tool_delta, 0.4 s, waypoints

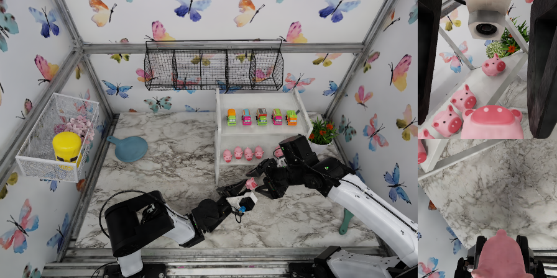R 148 649 356, -63 73 26, 52 65 -56, 54. L 130 684 362, 74 -7 67, 57 61 -56, 22. Camera 872, 0 77 63, 100 -1 0

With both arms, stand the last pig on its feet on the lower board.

R501507508498501501483 L500500500500500500495
